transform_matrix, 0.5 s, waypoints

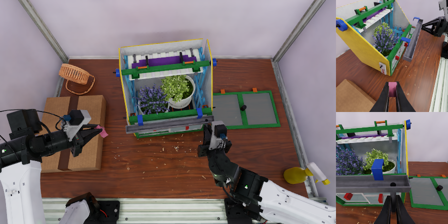R 252 -126 219, 97 14 -21, 13 -99 -6, 10. L 232 232 284, 47 -75 -47, -85 -53 -1, 12. Camera 9 11 875, 42 0 -91, -2 -100 -1
right matrix: 0.221 0.131 0.966 0.252 -0.031 -0.989 0.141 -0.126 0.975 -0.061 -0.214 0.219; gripper: 0.010
left matrix: 0.243 -0.850 0.467 0.232 -0.404 -0.526 -0.748 0.232 0.882 -0.007 -0.472 0.284; gripper: 0.012

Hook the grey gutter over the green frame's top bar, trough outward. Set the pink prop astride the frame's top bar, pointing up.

right matrix: 0.241 0.120 0.963 0.267 0.011 -0.993 0.121 -0.126 0.971 -0.018 -0.240 0.195; gripper: 0.000
left gripper: 0.000
